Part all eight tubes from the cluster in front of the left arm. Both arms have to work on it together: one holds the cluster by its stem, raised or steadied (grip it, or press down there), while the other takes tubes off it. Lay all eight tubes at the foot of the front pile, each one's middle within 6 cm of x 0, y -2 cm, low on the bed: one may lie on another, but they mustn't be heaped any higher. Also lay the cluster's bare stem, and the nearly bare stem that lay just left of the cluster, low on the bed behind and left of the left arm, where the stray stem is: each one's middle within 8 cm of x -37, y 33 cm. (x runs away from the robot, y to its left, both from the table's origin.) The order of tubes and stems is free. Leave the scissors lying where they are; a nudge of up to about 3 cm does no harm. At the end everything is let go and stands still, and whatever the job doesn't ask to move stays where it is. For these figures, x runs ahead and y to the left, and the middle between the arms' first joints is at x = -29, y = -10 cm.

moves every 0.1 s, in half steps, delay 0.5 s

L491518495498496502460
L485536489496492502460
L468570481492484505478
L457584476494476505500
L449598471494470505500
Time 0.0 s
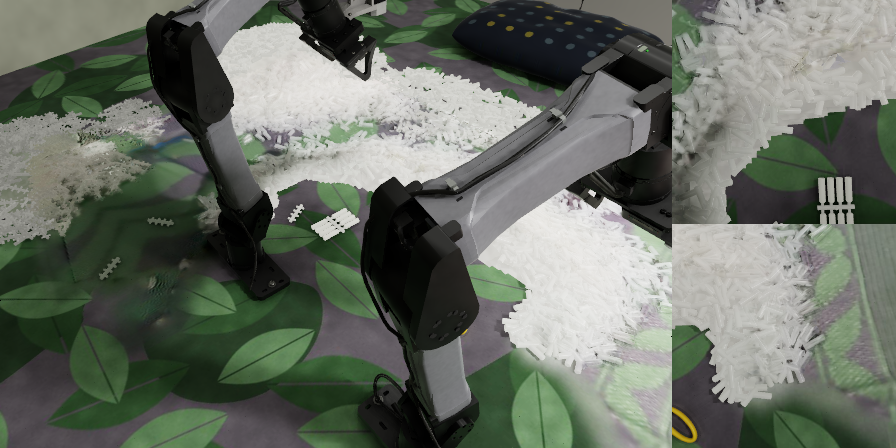C543 R589608370538587532564500423092 L506611476536589529560502420092

L447608471494464505500
L445616475494462505500
L445620477494460505500
L448620479494460505500
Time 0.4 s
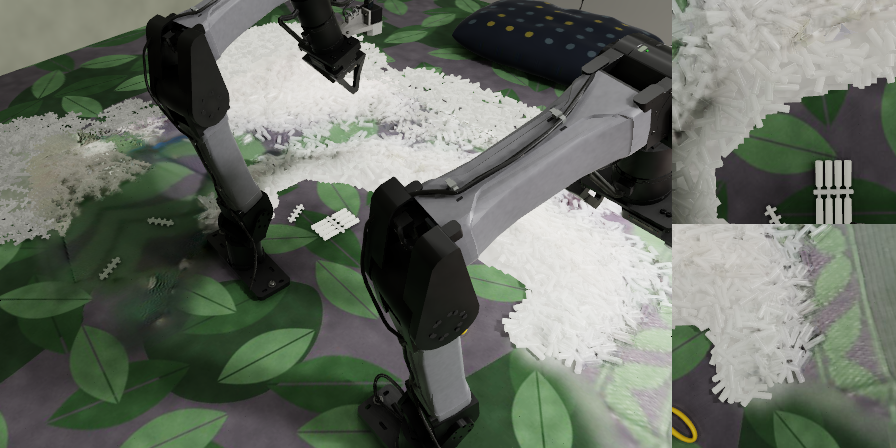C543 R589608370538587532564500423092 L501624472529593523564499423053

L446620481494460505500
L450614485496462504500
L454608486496464504500
L467582493500470502500
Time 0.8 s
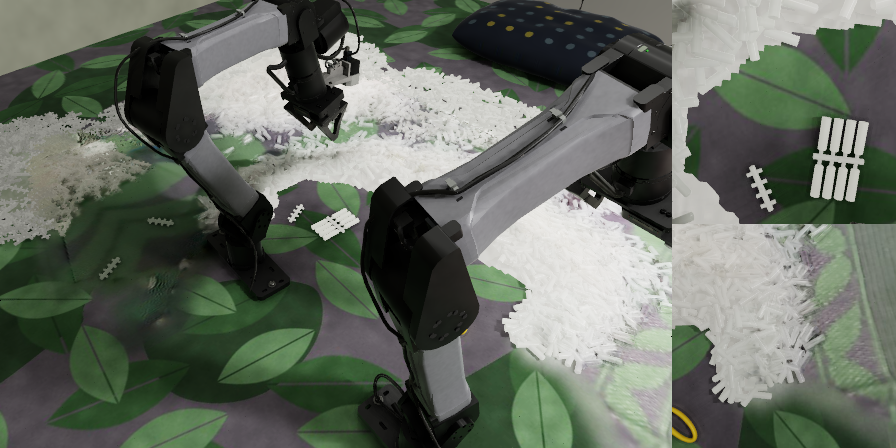C543 R589608370538587532564500423092 L491645464518597518576498435053

L476560500502476502500
L489528509506484497500
L497508512508490497500
L499500510508494497500
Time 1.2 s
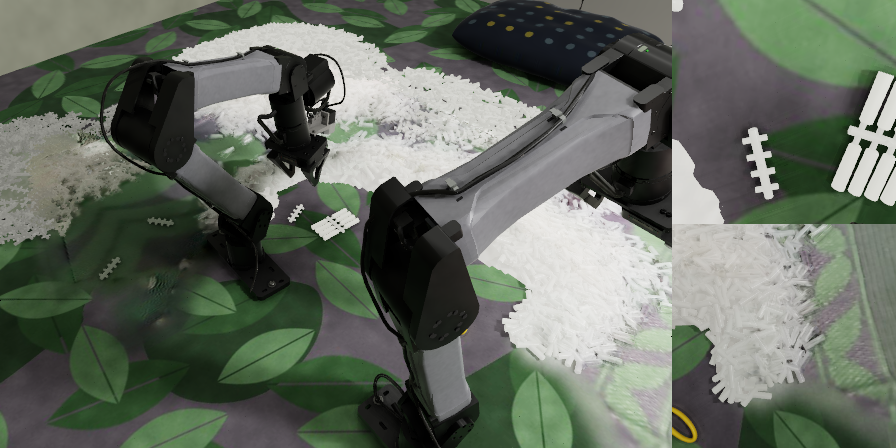C543 R589608370538587532564500423092 L482664458510599513585499448053

L499498506506496499500
L496498502
L496500502
L496500502
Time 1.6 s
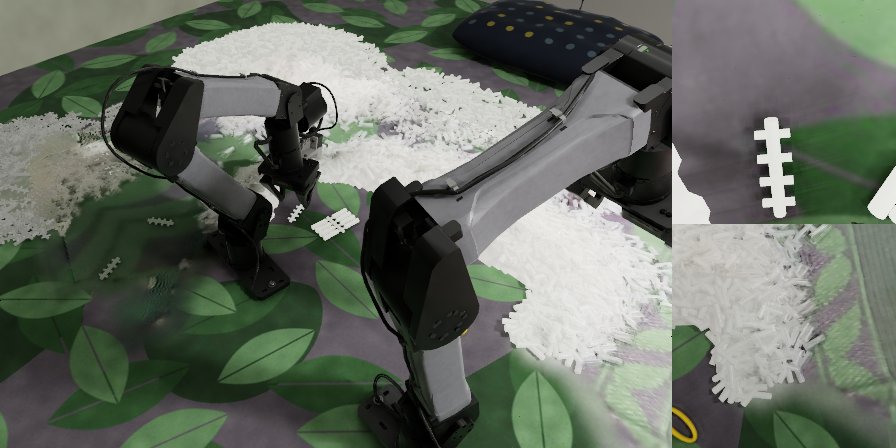C543 R589608370538587532564500423092 L478674456506599511590499457053

L496500500
L496500500
L496500500
L494500501
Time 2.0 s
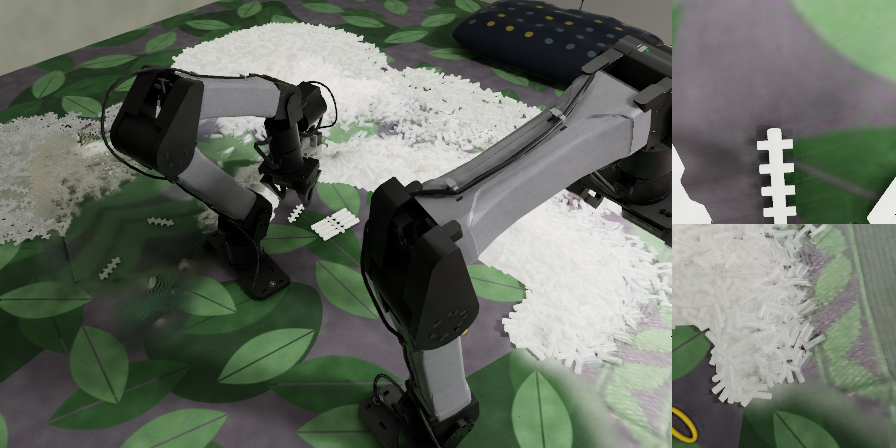C543 R589608370538587532564500423092 L478674457507599513591499458053

L494500501
L496500500
hold
L496500500
L494500501
L496500500
L496500500
L496500500
L494500501
L496500500
L496500500
L496500500
L496500500
L496500500
L496504502
L497510506
L499512506
L499516506
L499518508
L499516508
L499518506
L497518506
L496518504
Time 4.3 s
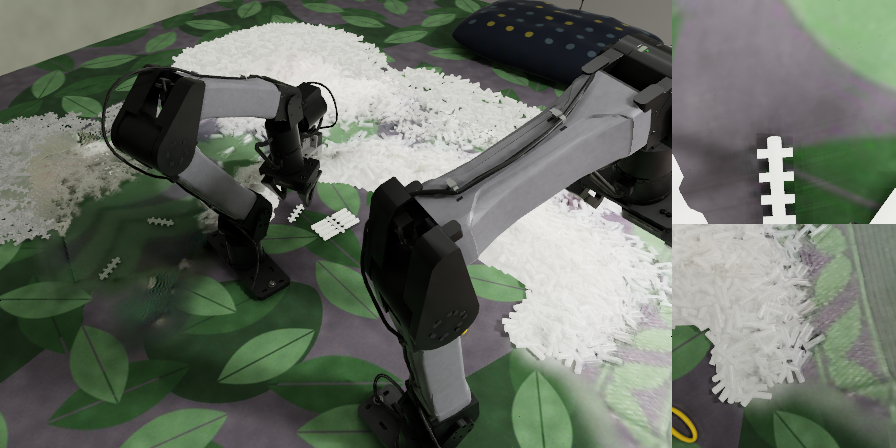C543 R589608370538587532564500423092 L479675458507599514591499459053

L496518502
L496518502
L496518502
L496518502
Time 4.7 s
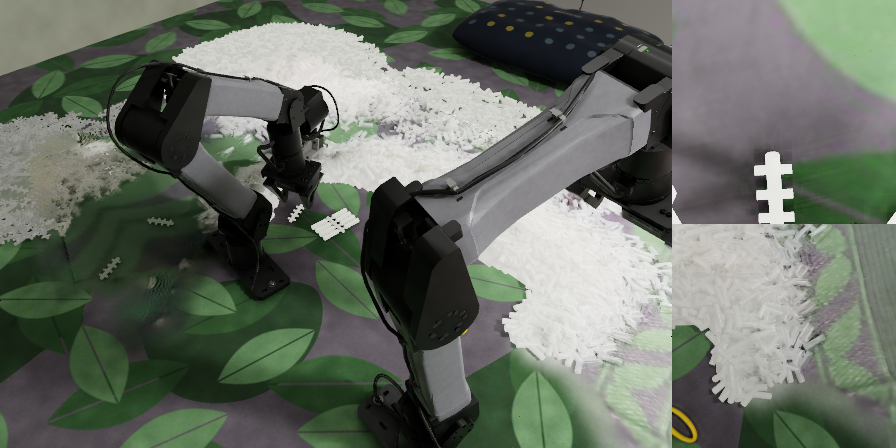C543 R589608370538587532564500423092 L479677459507599514591499459053

L496520502
L496518502
L496518500
L496518502
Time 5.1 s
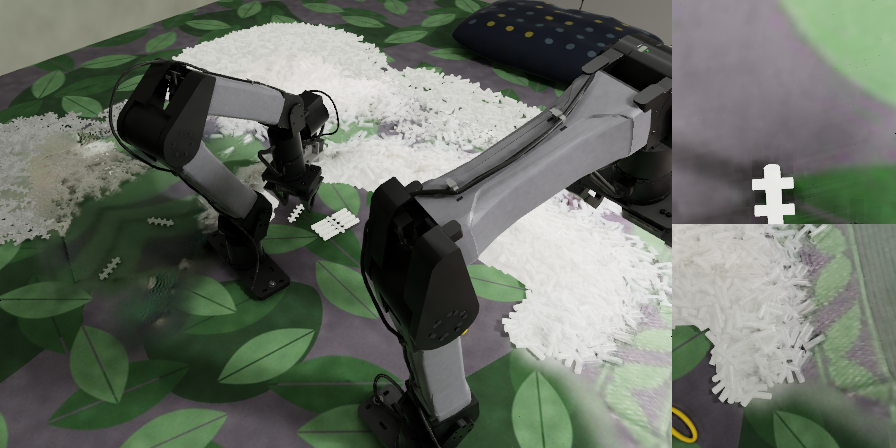C543 R589608370538587532564500423092 L479680459507599514591499459053

L496518502
L496520502
L496522500
L500500500500500500500
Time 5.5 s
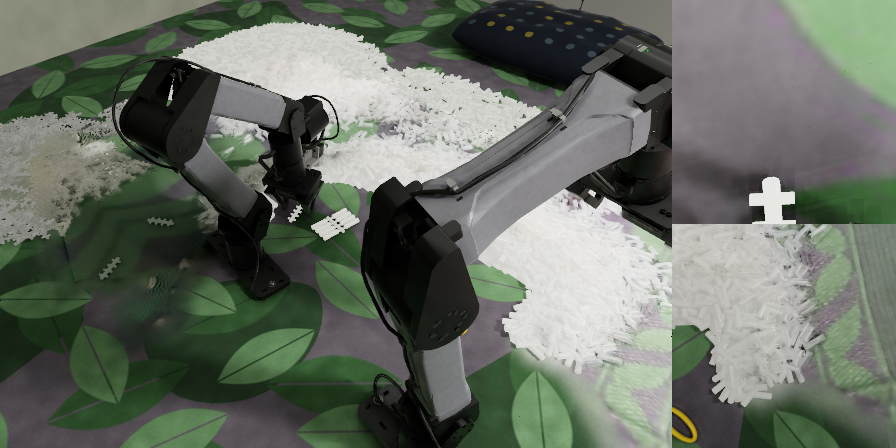C543 R589608370538587532564500423092 L479683459507599514591499459053

L500500500
L500500500
L500498498
L500496498
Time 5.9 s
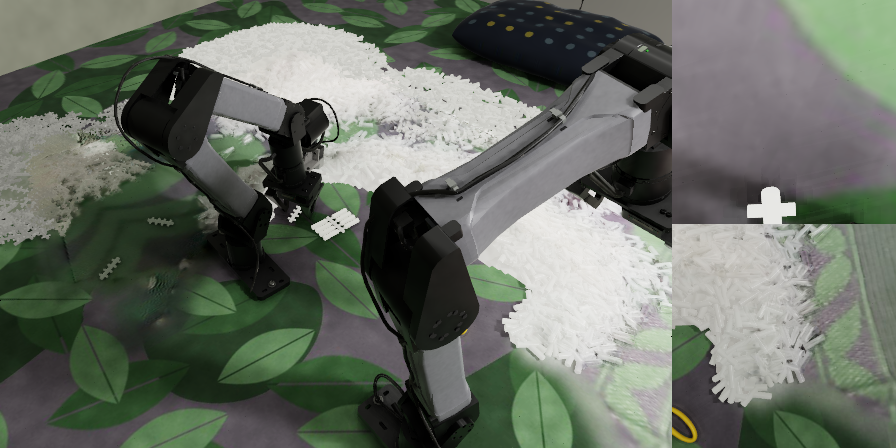C543 R589608370538587532564500423092 L479684459507599514591499459053

L498494496
L498492496
L498494496
L498494496498500500460
L498494496498500500460
L498494496498500500466
L498496496500500500484
L498496496500500500485
L498496496500500502485
L498474496
L498452496
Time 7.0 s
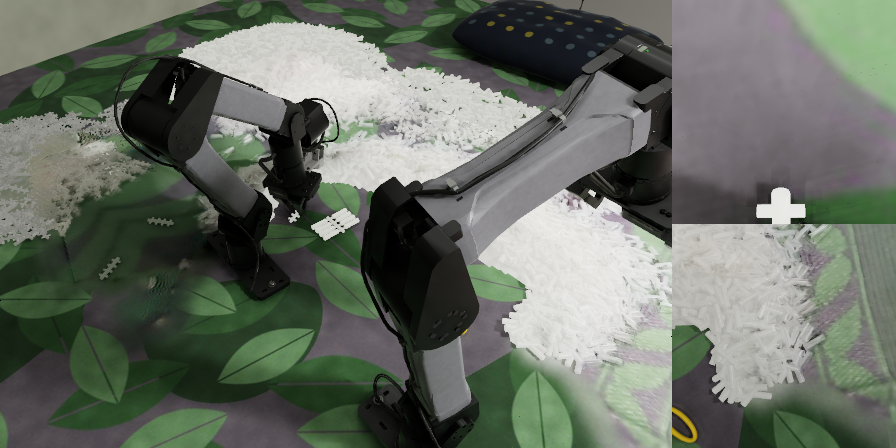C543 R589608370538587532564500423092 L479684459507599514591499459015

L484416500500496500490
L466390499500494502490
L406416489496488504490
L357452476491486507490
L327488459485486508490
L338498450484498504490
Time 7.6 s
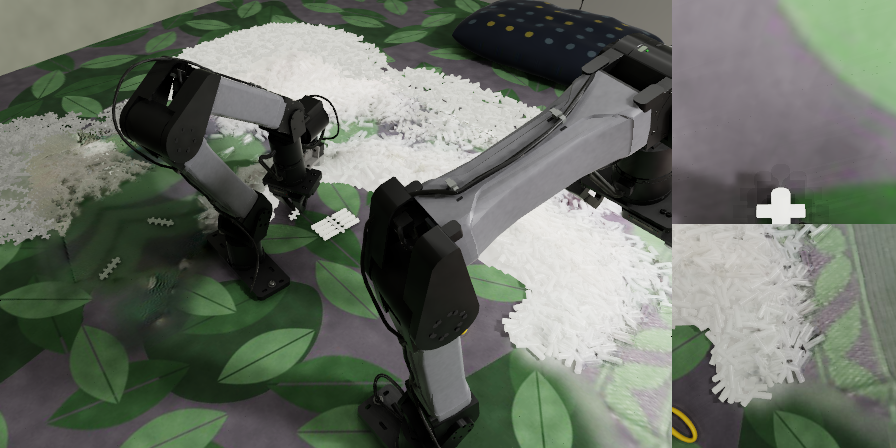C543 R589608370538587532564500423092 L480679460508598516591499459015

L357502442488496497490
L367502441493490495490
L375504436497478492490
L377504436503468494490
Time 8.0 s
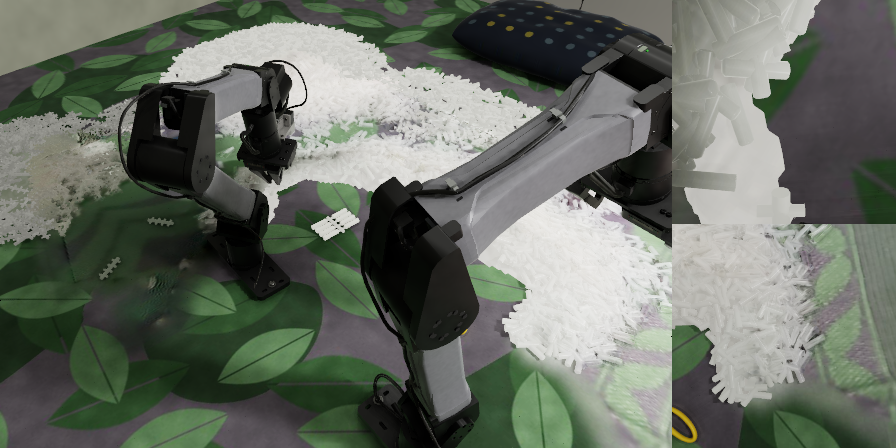C543 R589608370538587532564500423092 L459668464502598521598502481015

L373504438508462499490
L366502443510456503490
L384512463511466507490
L405526477511474509490
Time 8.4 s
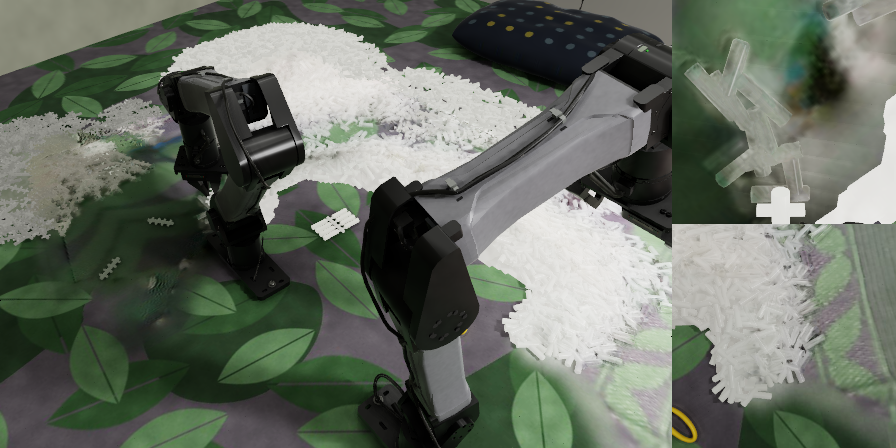C543 R589608370538587532564500423092 L432670452498599513600502506015

L445536497511490509490
L469540509511498507490
L489540511508504503490
L499540512508504499490
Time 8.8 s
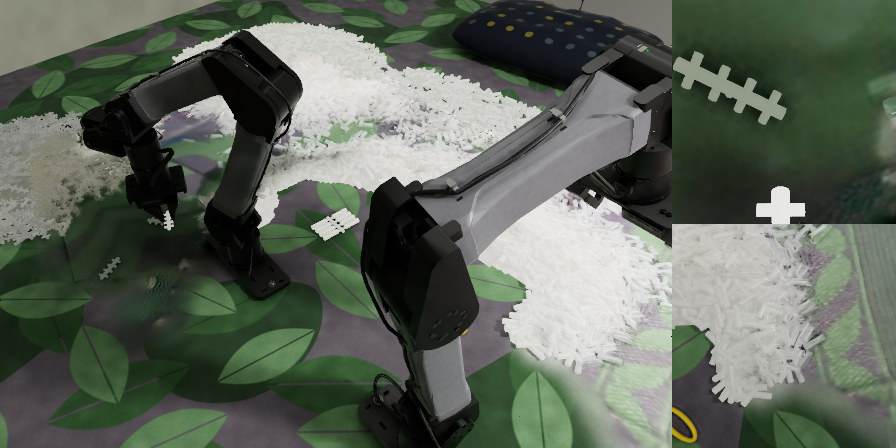C543 R589608370538587532564500423092 L412674439497599511593498537015

L501524512508504499490
L501512512508504499490
L503504512508504499490
L507504509508504497490
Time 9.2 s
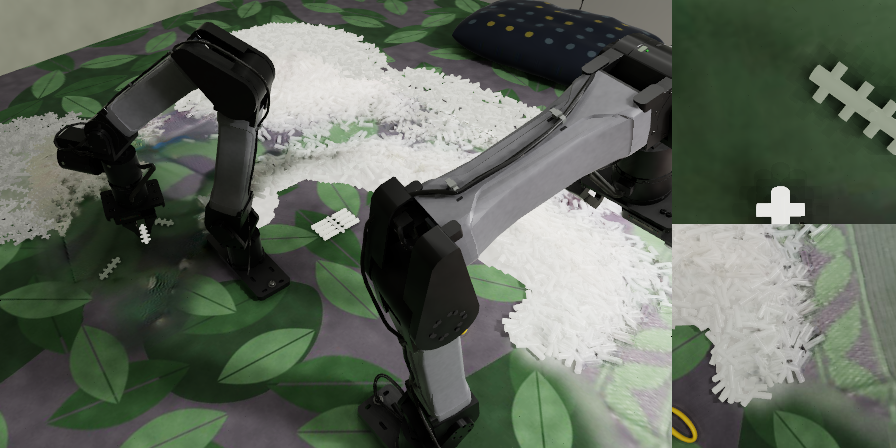C543 R589608370538587532564500423092 L406680437494599512591501542015

L509504509508504495490
L511504509506504495490
L513504509506504495490
L513504509506504495490
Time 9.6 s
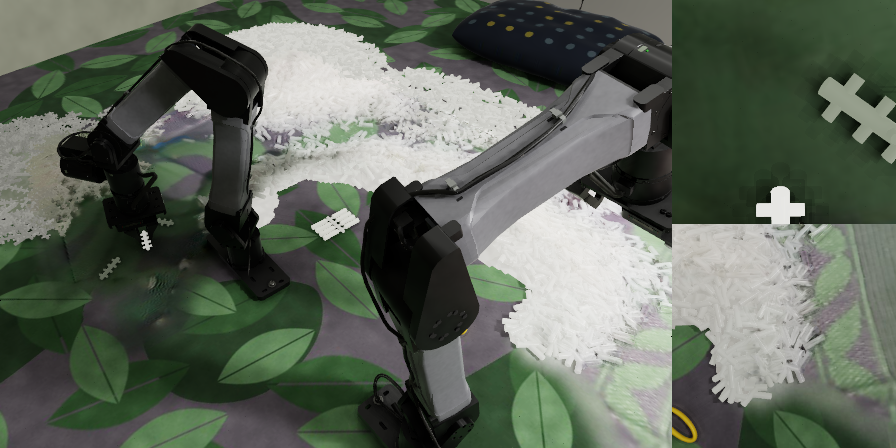C543 R589608370538587532564500423092 L405682438492599512591502542015

L513504507505504493490
L513504507505504493490
L513504509505504493490
L513504509505504493490
L513504509506504495490
L513504507506504495490
L513504507505502493490
L513504509505504493490
L513504509506504495490
L513504509506504495490
L513504507506504495490
L513504507505502493490
L513504509505504493490
L513504509506504495490
L513504509505504493490
L513504507505502493490
L513504507505502493490
L513502509506504495525
L513500509506504495525
L513498509506504495521
L513498507505502493500
L509476505505502493500
L504456504506502495500
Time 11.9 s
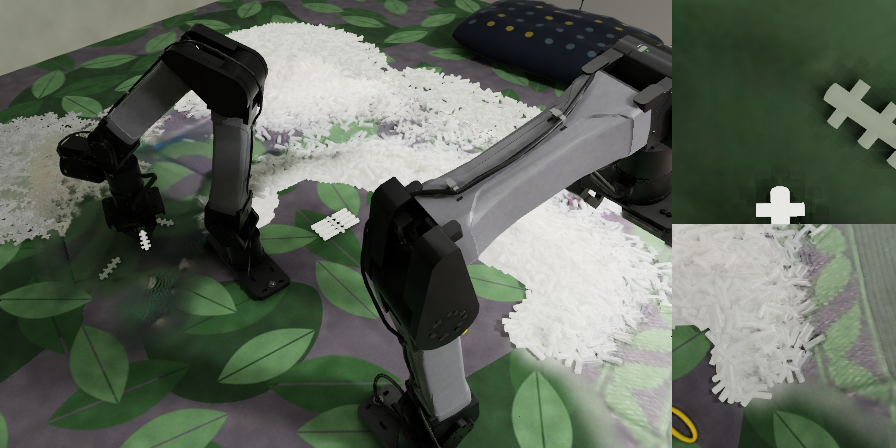C543 R589608370538587532564500423092 L404683438492599512591502542018

L521426512506510495500
L542406518506520495500
L599420542505542493500
L643446566503560488500
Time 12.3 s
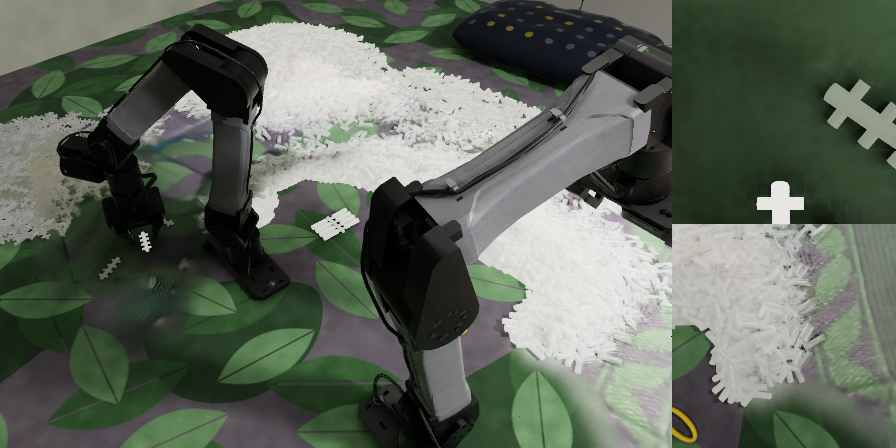C543 R589608370538587532564500423092 L404683438492599512591502542039

L681470576500572482500
L693488565496572478500
L697496543494568479540
L691498525492562481540
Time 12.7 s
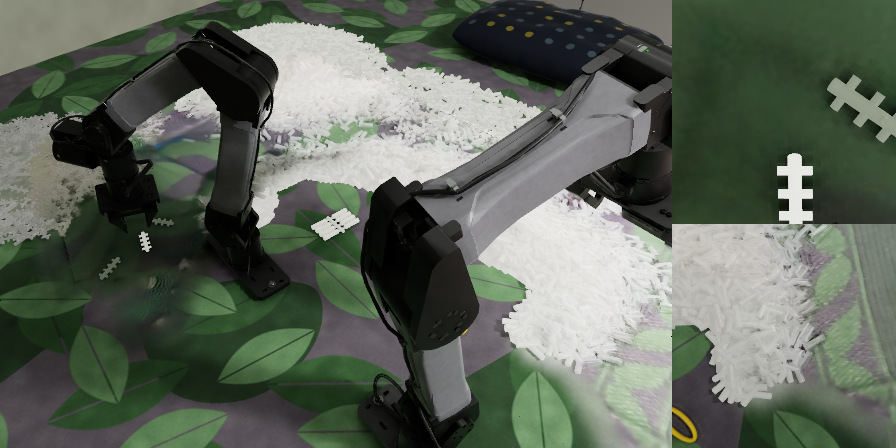C543 R589608370538587532564500423092 L405671440487598514593507537039

L687502501488554485526
L679504484487546487506
L669510465485540493500
L656512456486532497500
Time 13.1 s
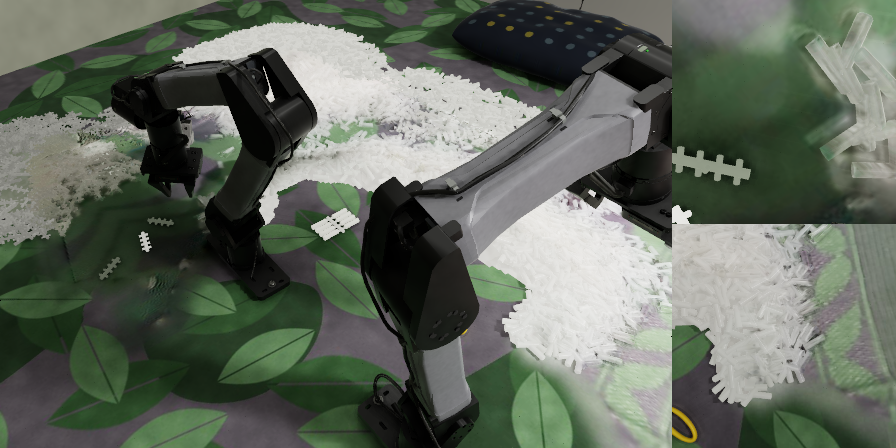C543 R589608370538587532564500423092 L426666454493598519600508496048

L646514455488528501500
L641514464492526503500
L635520478496522502500
L636520494504518498500
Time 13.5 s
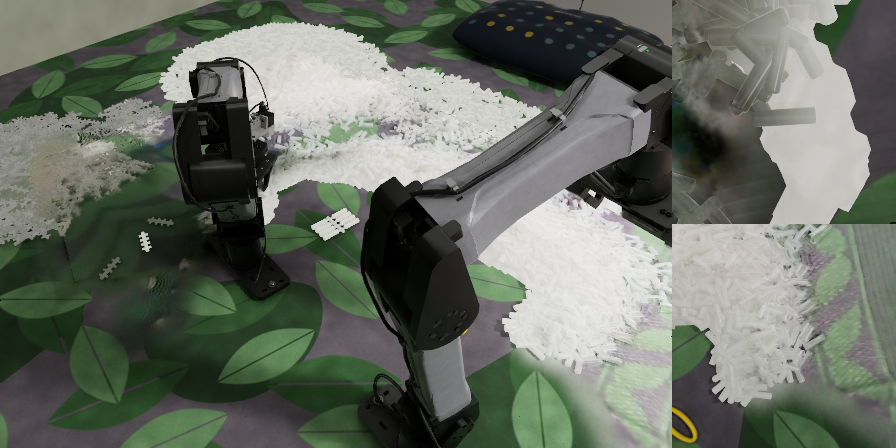C543 R589608370538587532564500423092 L462665460509598519585503447083

L609522507509506491500
L584526512511498487500
L550514515511492489500
L527508511507492493500
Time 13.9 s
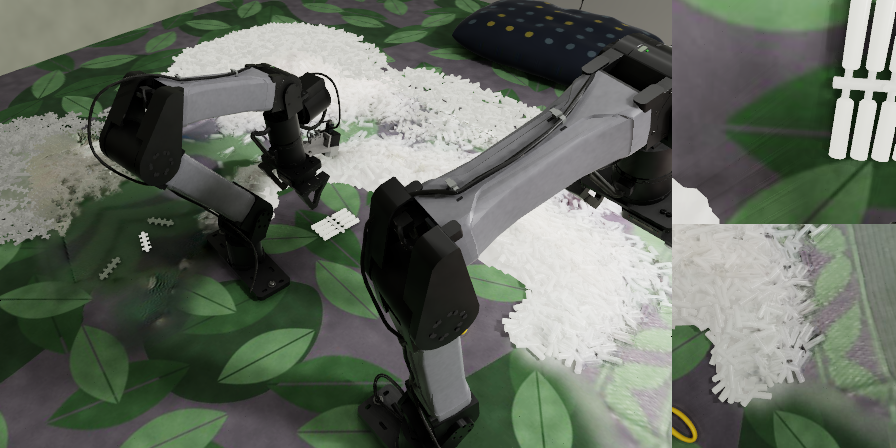C543 R589608370538587532564500423092 L483669451510599508568499426083

L509504505504494498500
L500504502
L498506500
L496506500
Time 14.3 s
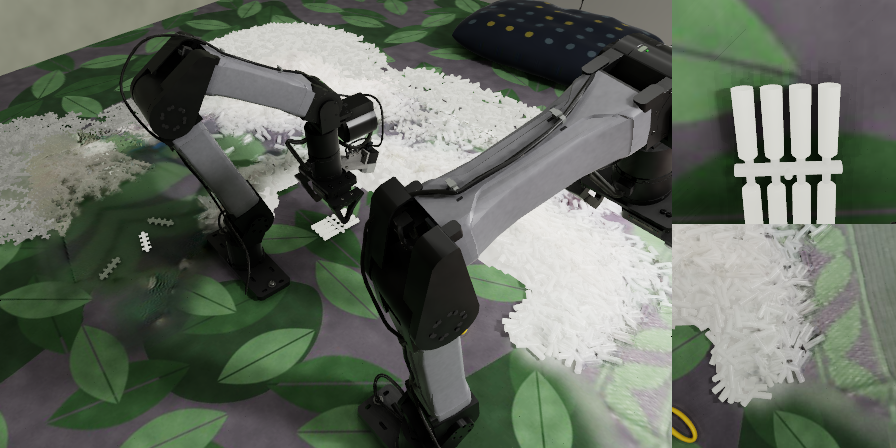C543 R589608370538587532564500423092 L499674450511599507562499421083

L496506498
L496506498
L496506498
L496506498
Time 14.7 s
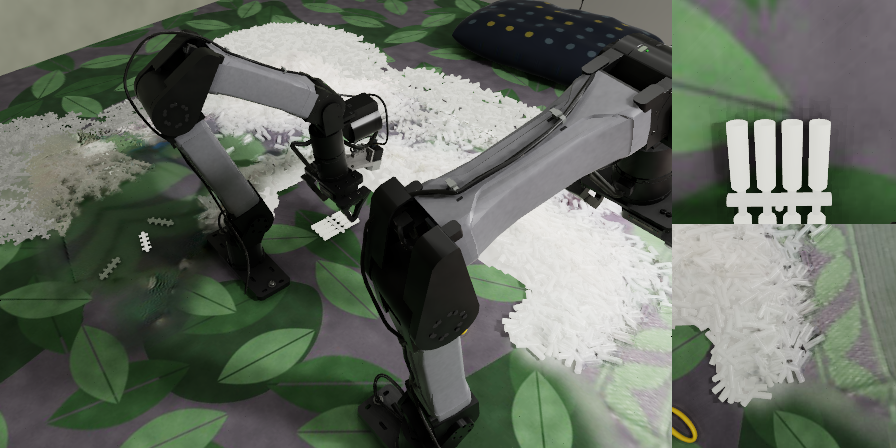C543 R589608370538587532564500423092 L501674451513599509563499423083

L494506499
L494504499
L496504498
L496504498
L496504498
L496504498
L496504498
L496504498
L498502498
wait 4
L496506498
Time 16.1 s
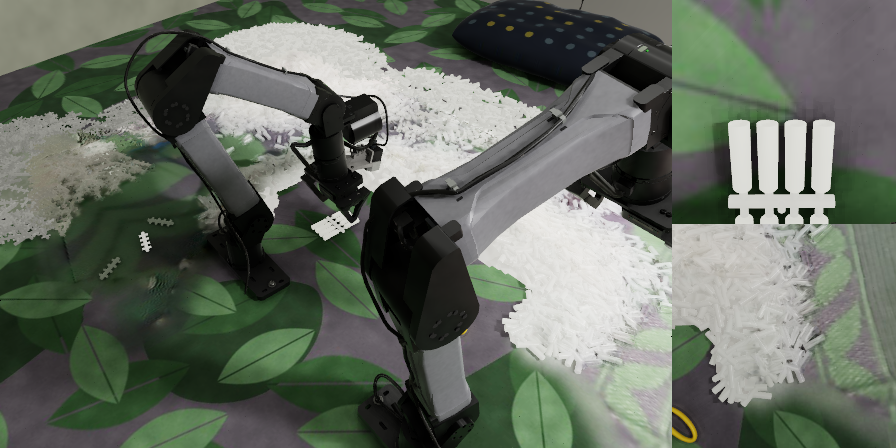C543 R589608370538587532564500423092 L501675451512599509564500423083

L494510497
L494512497
L496512498
L498512500
L498510500
L500512500
L502512502
L502510502
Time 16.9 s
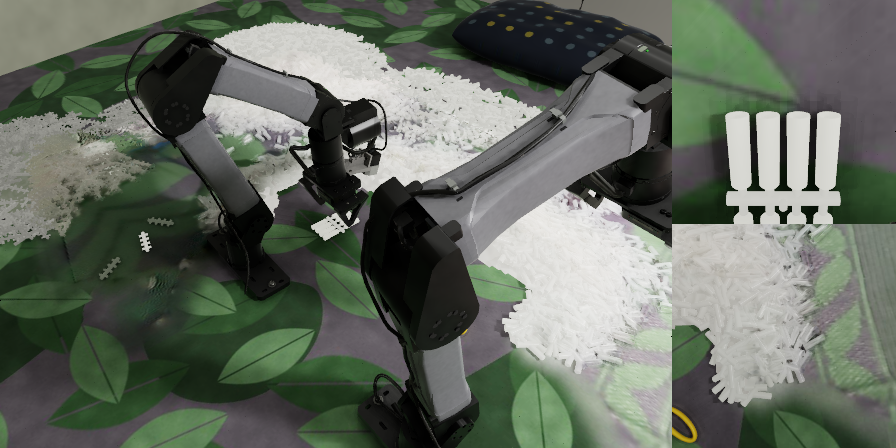C543 R589608370538587532564500423092 L499677450510599509564500423083

L502512504
L504514504
L504514504
L504514504
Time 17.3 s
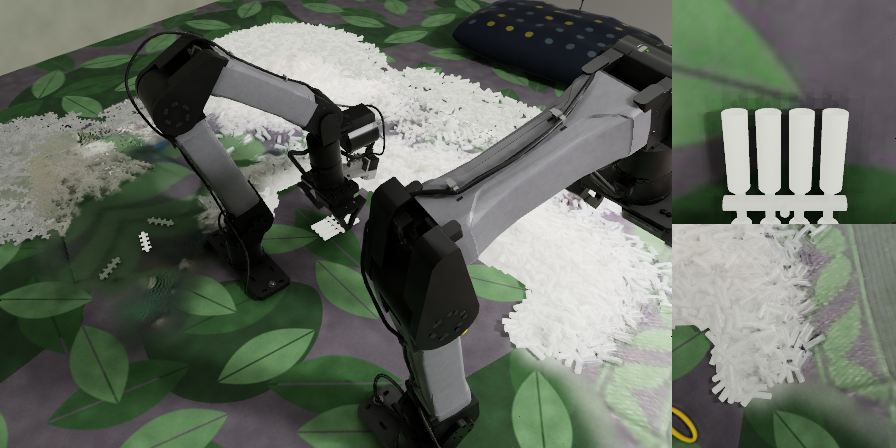C543 R589608370538587532564500423092 L498679450510599508564500423083

L504514504
L504512504
L502514502
L504514504
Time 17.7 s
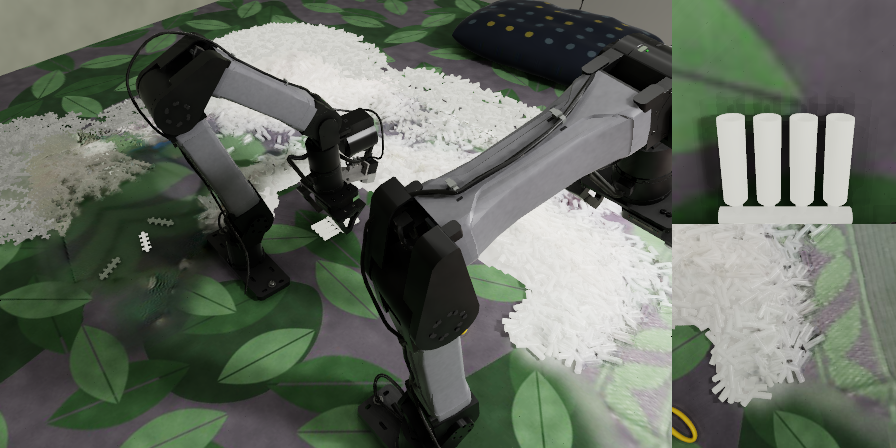C543 R589608370538587532564500423092 L498681449511599509564500423083

L504514504
L500500500500500500500
hold
L500498500
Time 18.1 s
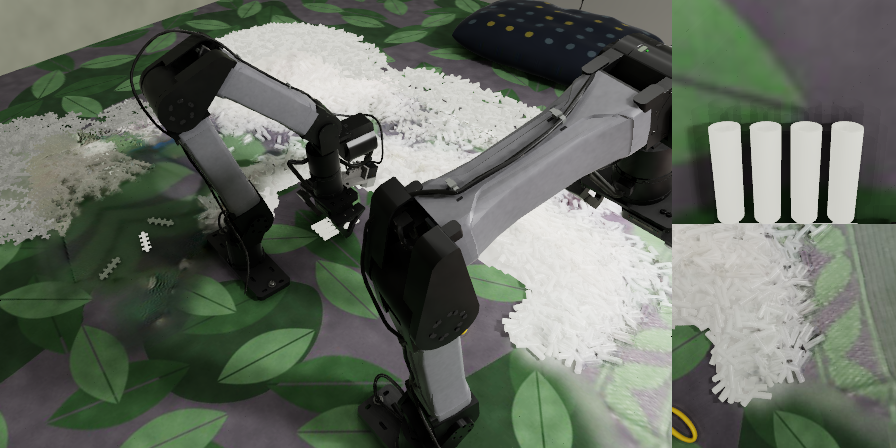C543 R589608370538587532564500423092 L498684449511599509564500423083

L498496500
L498494500
L498492500
L498492500
L496490500
L496488500
L498488500
R487510511 L498488502500500498460
R474520525498500502500 L498488502500500498460
R448540547 L498488502500500498460
R434548563498504500500 L500490500500500498460
R423556574498510500500 L500490500500500498460
R426556580498516498500 L500492500500500500460
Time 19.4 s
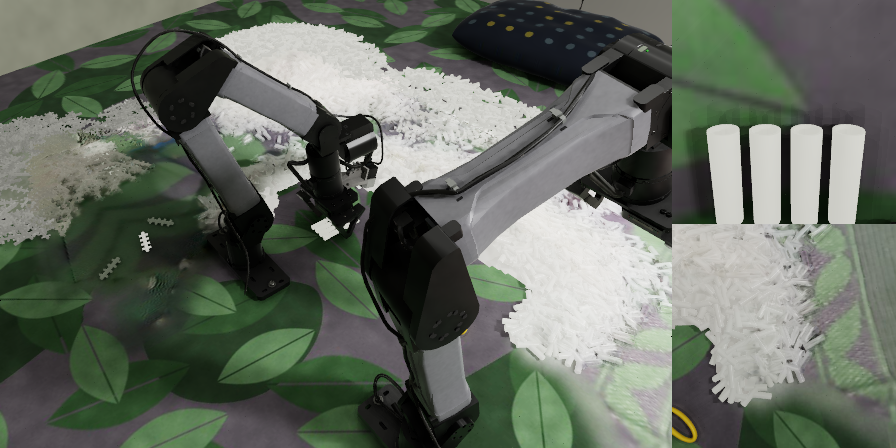C543 R589608370538587532564500423092 L498684449511599509564500423065

R428562584500520498500 L498474500500500498490
R430566585500524498500 L498458500
R430568587500526498500 L493434509499500494490
R433574593500526498500 L491418515497502490490
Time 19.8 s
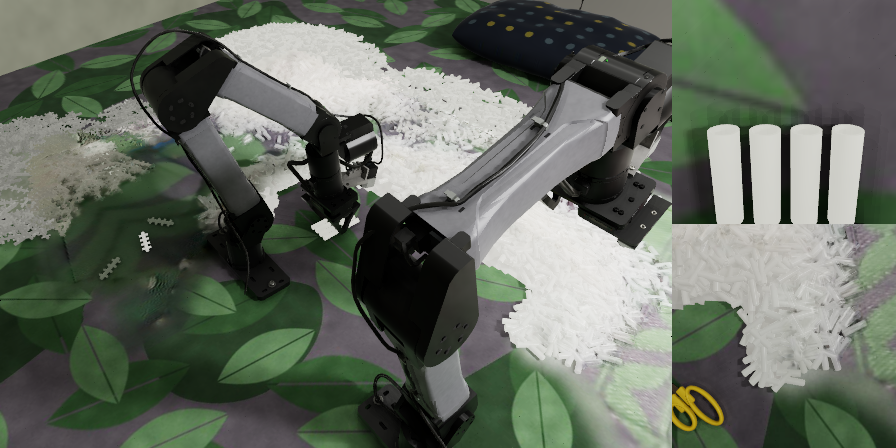C543 R576617381530590531570501429092 L498684450511599509564500423053

R431578595500526498500 L469436533480506482490
R429578598500524498500 L450458545463514474490
R427576598500522498500 L439480552448524465490
R423576598500520500500 L449486549443538453490
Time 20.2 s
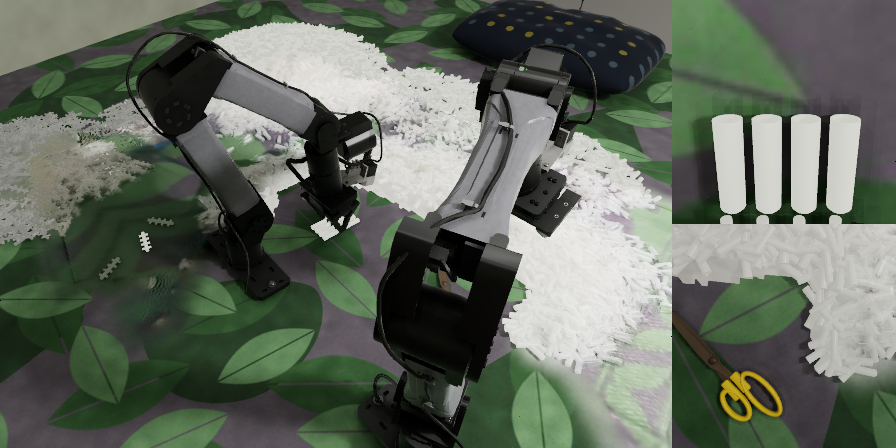C543 R561627393527592529572501430092 L498681450512599509564500423053

R422570602502518500500 L468484543446544445490
R420560608506518499500 L478478540454544440490
R419558613508516499500 L490472523464538445490
R416562609506514499500 L497470508471530453490
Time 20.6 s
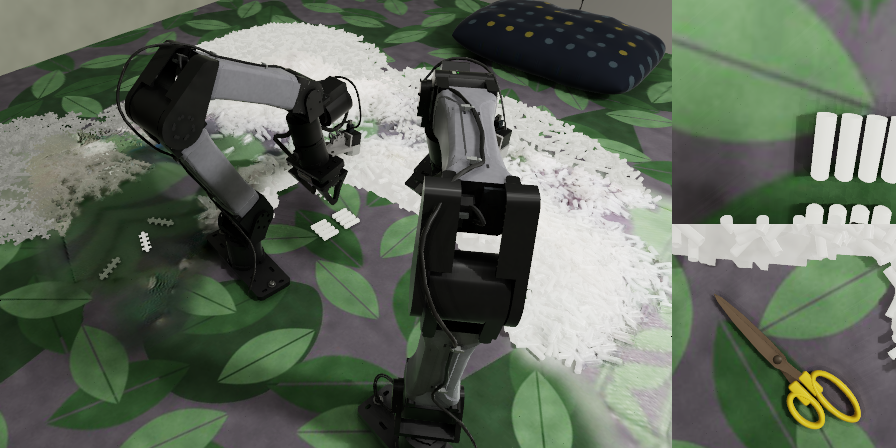C543 R544642410525594523569499428092 L489673462520598502571487431053

R416566607504512500500 L507470485478520466490
R416566607502512500500 L514470477483512474490
R424564602502510498500 L517474472486508481490
R431562595502510498500 L516476476486504483490
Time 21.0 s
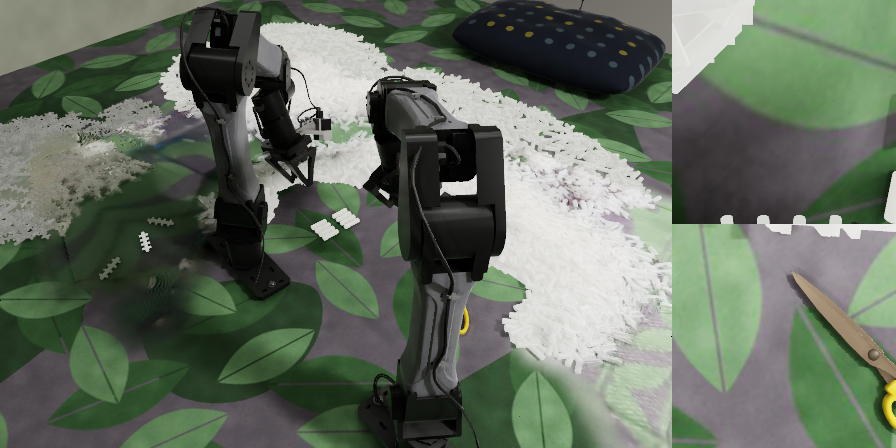C543 R528655426523596518567498426092 L480675475537590475557457430053

R451552569500508496500 L514478480486500485490
R465542548497508494500 L514478482487498487490
R487526515493506493500 L515480484487498487490
R502514496491506493500 L515480484487498487490
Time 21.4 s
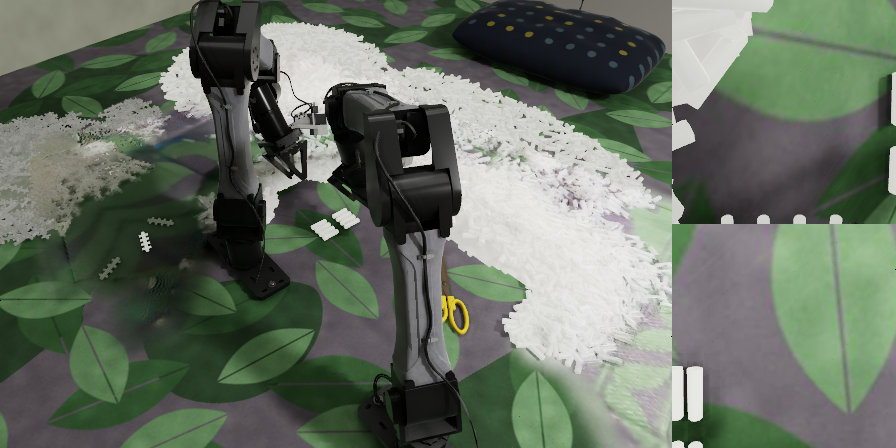C543 R515665441522596519566500425092 L479674475542585469547450427053

R510510483491504491500 L515480484487498487490
R512510483491504491500 L513480485487498487490
R513510485491502491500 L513480485487498487490
R513510485491502491500 L511482485489498489490
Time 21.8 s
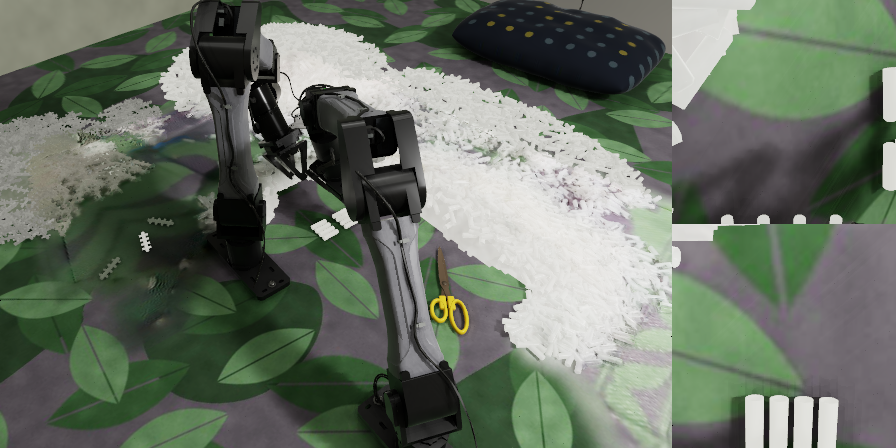C543 R504673457520595523564505424092 L479674475542585468546450427053

R513510485491502491500 L509486485489498491490
R513510485491502491500 L509486485489498491490
R513510485491502491500 L509486485489498491490
R511510487493502493500 L509486485489498491490
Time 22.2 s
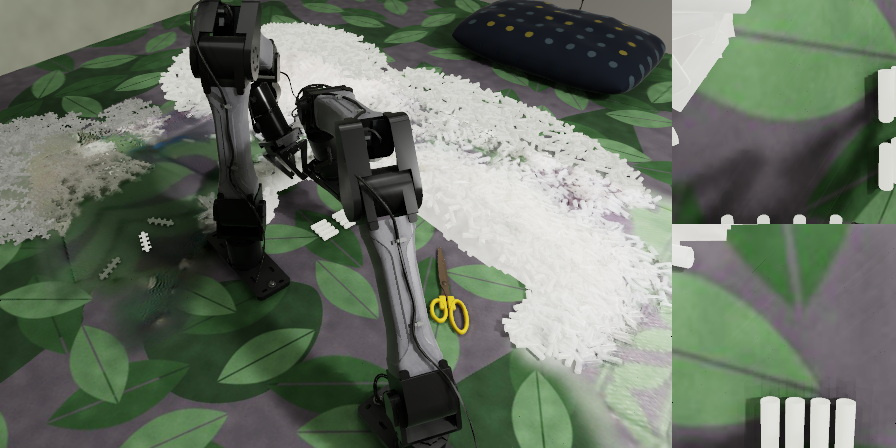C543 R504673457520595523564505423092 L480673475543584467545449427053

R509510491493502495500 L507486487489498491490
R505506493496502496500 L507488487489498493490
R504506496 L505490489491498493490
R504504498 L505490489493498495490
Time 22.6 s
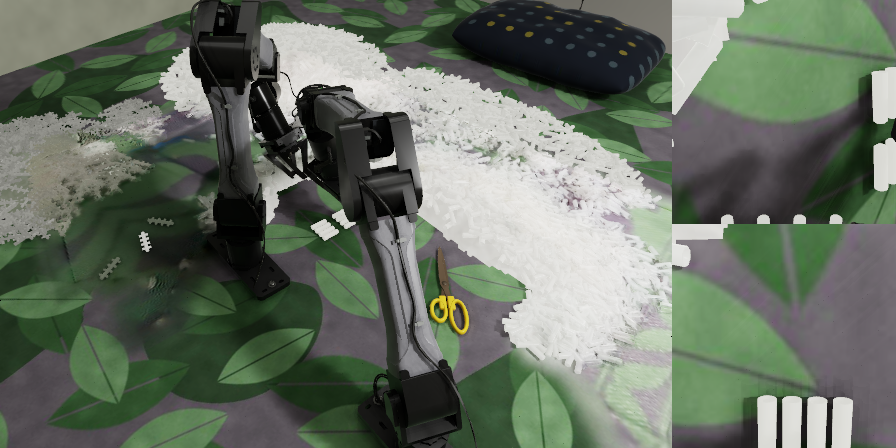C543 R504673456521595521564503423092 L480673475544584467545448427053

R504504498 L505492491493498495490
R502504500 L505492491493498495490
R502504500 L503492492493498495490
R502504500 L503492492493498495490
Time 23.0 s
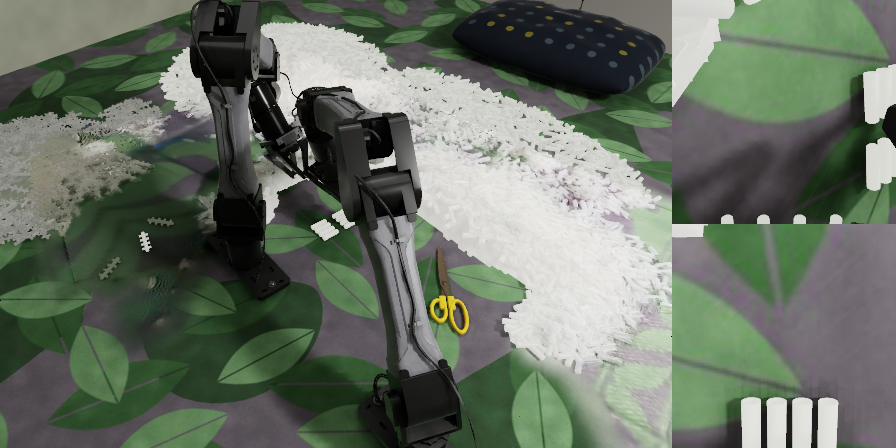C543 R505674455522596519563501423092 L481672474545582465544446428053

R502504498 L503492490494498497490
R504504498 L503492490494498497490
R504504498 L505492491494498497490
R502504498 L505492489494498497490
R502504498 L503492490494498497490
R502504498 L503492490494498497490
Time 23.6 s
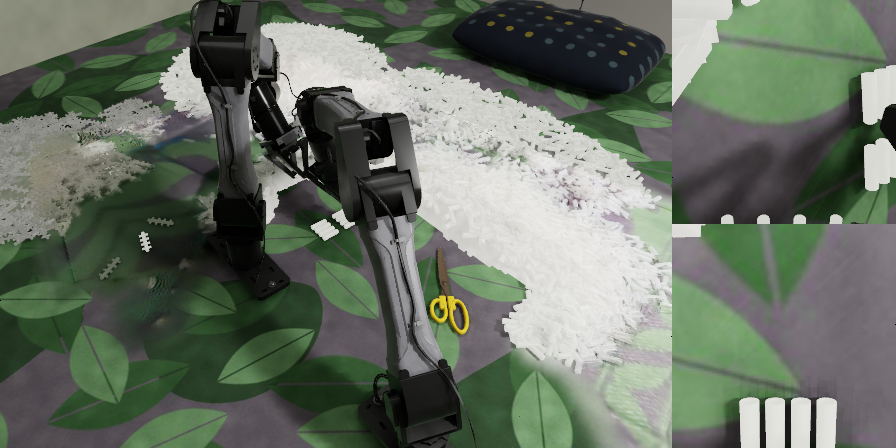C543 R505674455523596519563501422092 L481672474545582466544446428053

R504504498 L503492490494498497490
R502510498 L503492490494498497490
R502516498 L505492489494498497490
R502518498 L503492492494498497490
R502524498 L503494494
R500530498 L502496496
R500532496 L502496498
R500536496
R500538498
R498534502
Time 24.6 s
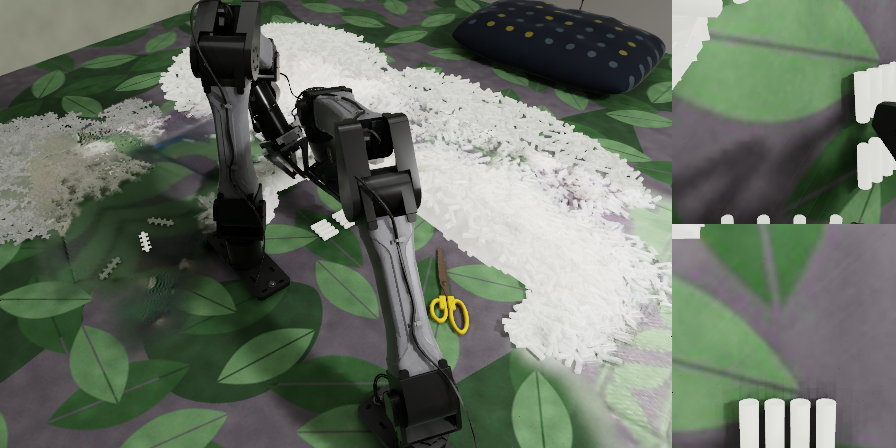C543 R505674455523596519563500422092 L481671473546581464544444429053

R498534502
R498536502
R498534502
R498536502
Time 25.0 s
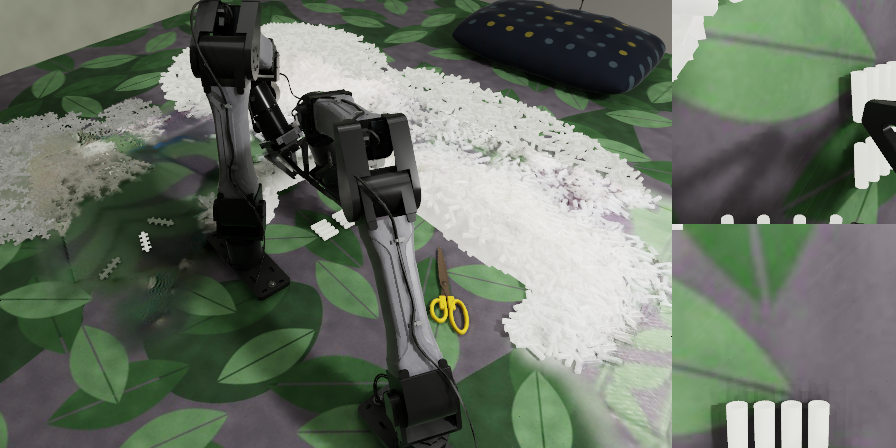C543 R505676454523596517563499422092 L481671473546581464544444430053

R498536502
R498534500
R498534500
R498534502
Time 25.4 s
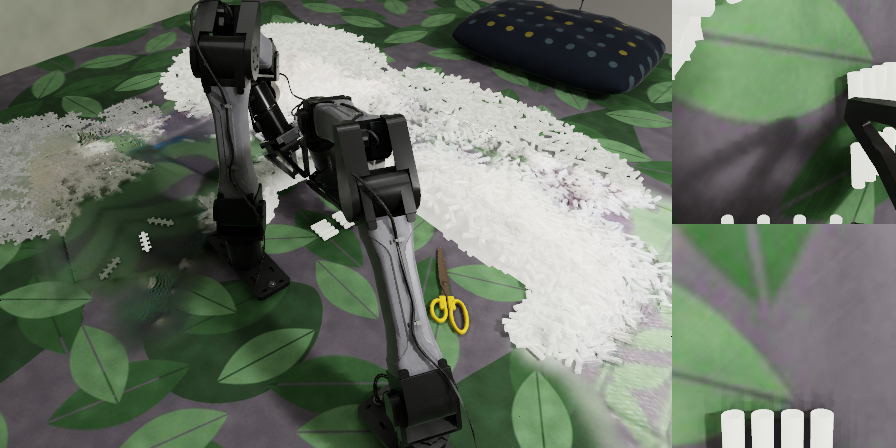C543 R505679454523596517563498422092 L481671473547581464544443430053

R498534502
R500536500
R500536500
R500536500
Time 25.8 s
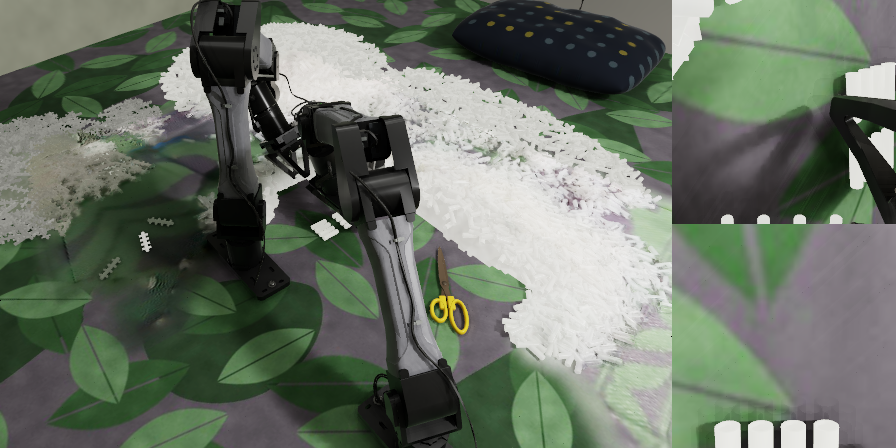C543 R505681454523596517563499422092 L481671473547580463544443431053

R500500500
R500500500
hold
hold
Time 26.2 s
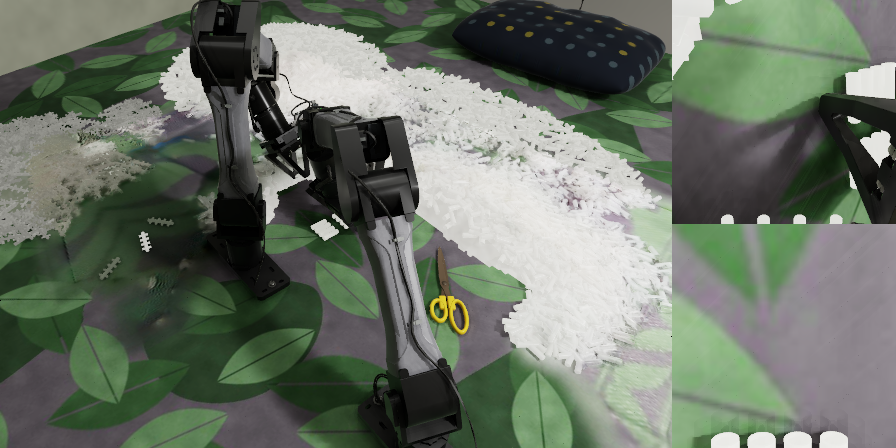C543 R505683454523596518563499422092 L481671473547580463544443431053

hold
R500504498
R500504498500500500460
R500502500502500500460
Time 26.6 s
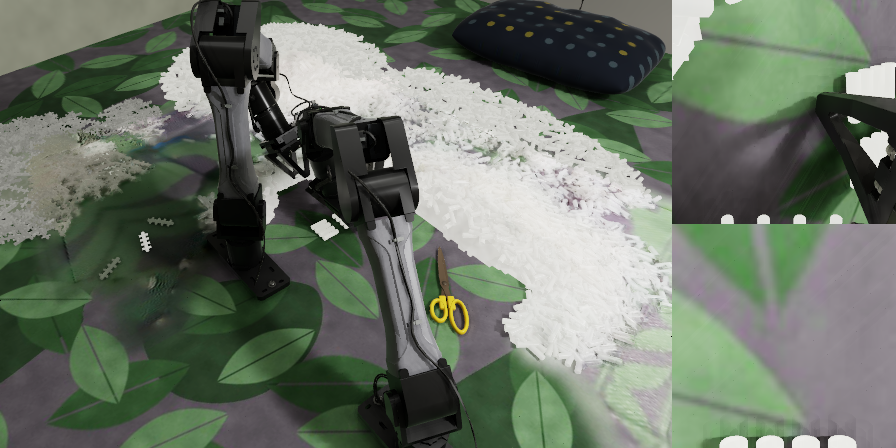C543 R505683455523595519563500422092 L481671473547580463544443431053

R500502500502500500460
R500502500502500500460
R500502500502500500460
R500504500502500500462
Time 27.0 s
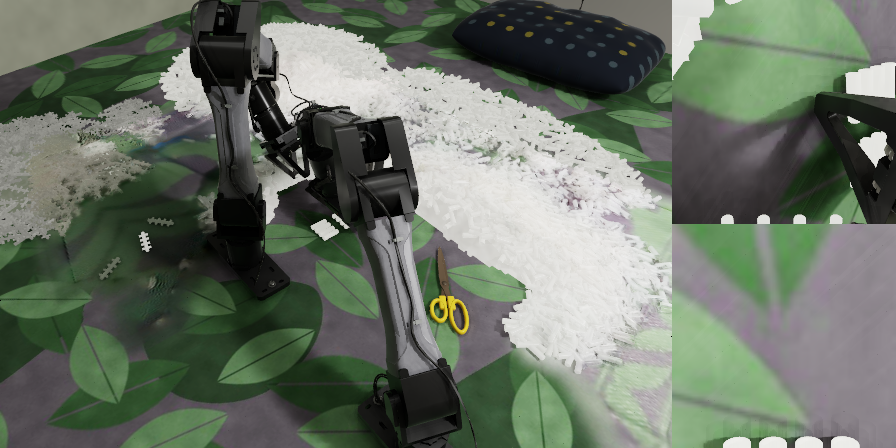C543 R505683455523595519563500422083 L481671473547580463544443431053

R500504500502500500462
R500504500500500500462
R500486498
R500466500
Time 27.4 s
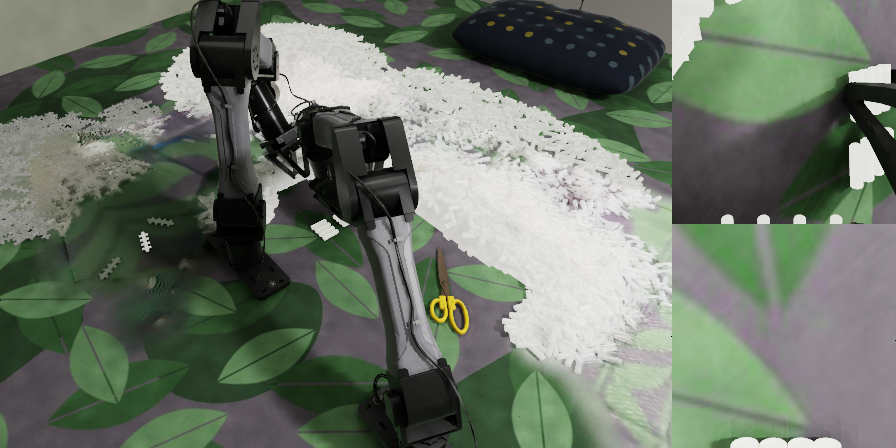C543 R505683455523595519563500422039 L481671473547580463544443430053

R523444494
R545422489
R590430475
R631430467
R659440462
R656452474510498503490
